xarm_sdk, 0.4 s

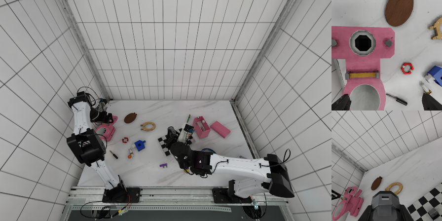R 244 27 279, 94 27 -21, 10 -80 -59, 33. L 376 443 190, 27 -17 -95, -17 -98 12, 90. Camera -119 57 882, 64 1 -76, 0 -100 0
right.set_servo_cartesian([243.9, 27.0, 279.1, -109.9, -51.4, -58.1])
right.set_gripper_position(304)
left.set_servo_cartesian([376.2, 443.4, 189.7, 172.5, -16.8, -8.0])
left.set_gripper_position(816)

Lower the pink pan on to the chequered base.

right.set_servo_cartesian([243.9, 27.0, 279.1, -109.8, -51.3, -58.2])
right.set_gripper_position(0)
left.set_servo_cartesian([383.9, 471.1, 170.1, 178.5, -15.2, -10.1])
left.set_gripper_position(820)
